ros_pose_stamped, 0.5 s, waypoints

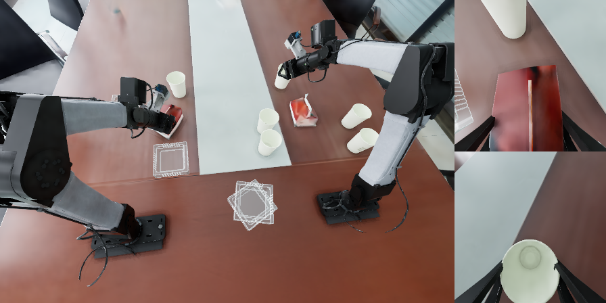R 544 -259 93, 59 25 -77, 40 -92 0, 69. L 375 255 31, 50 -27 -83, -49 -87 -1, 79. Camera -53 106 597, 43 -11 -89, -13 -99 6
right_pose: {position: {x: 0.5445, y: -0.2589, z: 0.0925}, orientation: {x: -0.920, y: -0.190, z: -0.336, w: 0.067}}
right_gripper: {position: 0.0694}
left_pose: {position: {x: 0.3753, y: 0.2554, z: 0.0309}, orientation: {x: 0.924, y: -0.242, z: 0.287, w: 0.070}}
left_gripper: {position: 0.0786}

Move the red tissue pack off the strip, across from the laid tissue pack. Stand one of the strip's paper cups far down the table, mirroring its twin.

right_pose: {position: {x: 0.5417, y: -0.2615, z: 0.0779}, orientation: {x: -0.920, y: -0.196, z: -0.332, w: 0.070}}
right_gripper: {position: 0.0683}
left_pose: {position: {x: 0.3777, y: 0.2533, z: 0.0205}, orientation: {x: 0.920, y: -0.248, z: 0.291, w: 0.079}}
left_gripper: {position: 0.0686}
